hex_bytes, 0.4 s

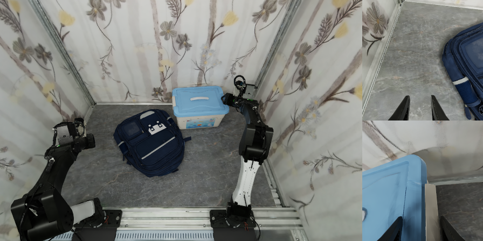R 282 698 745, -32 55 77, 91 40 10, 51. L -465 718 461, -13 72 68, 98 -1 19, 30. Camera 880, 1 77 63, 100 -1 0

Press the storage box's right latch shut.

80C8037FA8017FB7FD9B4800800800800800800AFE
